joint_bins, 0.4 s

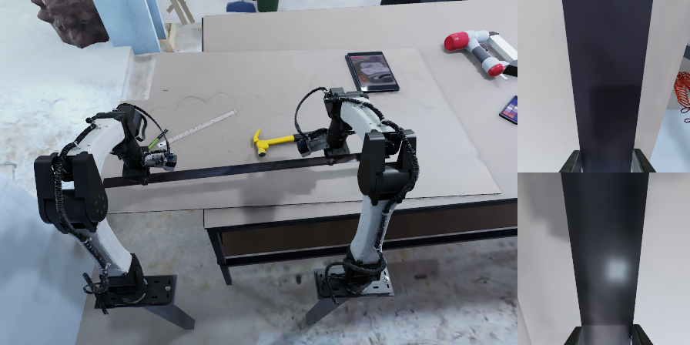R joints 3 113 90 -68 1 -91, 369 -280 92, 0 -1 -100, 100 8 0, 34. L joints 1 102 76 -65 0 86, 320 305 91, 0 0 -100, -100 -8 0, 36. Camera -190 -22 888, 54 -3 -84, -4 -100 1

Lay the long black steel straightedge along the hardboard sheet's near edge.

144 97 86 139 127 151 77 145 114 110 132 128 153 80
